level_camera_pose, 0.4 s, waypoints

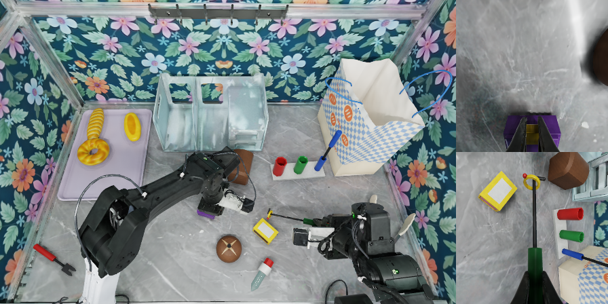R 241 699 215, -29 76 58, 7 -59 80, 14. L -18 811 301, 16 99 -5, -31 0 -95, 13. Camera 853, 1 85 53, 100 -1 0
R560675304471576558507441580014 L496703325516599495469500405013

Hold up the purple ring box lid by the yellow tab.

R560675304471576558507441580000 L494697325550585482467500406000
